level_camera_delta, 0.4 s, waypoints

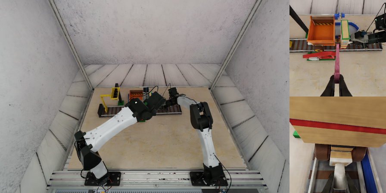R 84 841 614, -83 55 5, -5 -16 99, 17. L 1 594 435, -1 72 70, 100 0 1, 8. Camera 880, -1 75 66, 100 1 0

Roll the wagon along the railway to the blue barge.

R500504500500502498493 L500500500500500500492
